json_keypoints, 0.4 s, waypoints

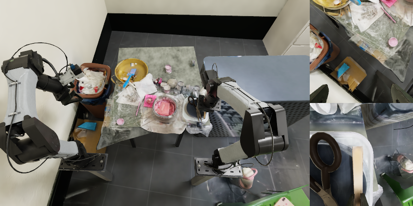R 260 -265 69, 13 -6 -99, -17 -98 3, 8. L 240 328 214, 30 -39 -87, -78 -63 1, 84. Camera -166 -30 821, 52 2 -86, 4 -100 0
{"right": {"points": [244.8, -258.2, 187.6, 262.8, -251.1, 68.3, 257.9, -279.1, 69.3]}, "left": {"points": [204.1, 374.6, 318.7, 199.6, 295.7, 214.5, 280.7, 360.9, 213.6]}}

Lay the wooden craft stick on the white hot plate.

{"right": {"points": [247.2, -255.9, 189.8, 265.6, -251.1, 70.9, 262.2, -270.8, 71.2]}, "left": {"points": [204.2, 374.7, 318.5, 199.5, 295.9, 214.1, 280.9, 361.1, 213.4]}}
